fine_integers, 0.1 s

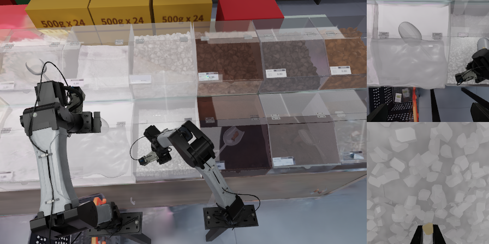R 313 58 39, 7 14 -99, 91 41 12, 13. L 275 277 446, 49 2 -87, 2 -100 -1, 92. Camera -141 -38 1064, 55 -3 -84, -6 -100 -1
31276,5796,3883,-16853,-26181,-2393,1285,27530,27710,44625,-30278,-217,-7837,9220

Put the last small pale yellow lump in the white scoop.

31309,5839,5289,-17293,-26066,-2506,0,27532,27712,44645,-30275,-215,-7849,9220
